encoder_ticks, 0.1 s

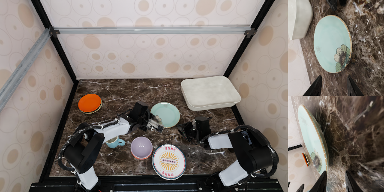R joints 15 93 24 28 -21 74, 325 -161 25, 59 52 -62, -49 -38 -79, 31. L joints -37 100 58 -3 11 84, 343 2 98, 43 -58 -69, -64 34 -69, 40. Camera -116 67 894, 62 -2 -78, -2 -100 1
2222,3108,2315,2368,1808,2889,31,1629,3181,2705,2011,2177,2999,40

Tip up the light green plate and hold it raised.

2238,3161,2341,2438,1829,2908,30,1629,3181,2705,2011,2177,2999,40
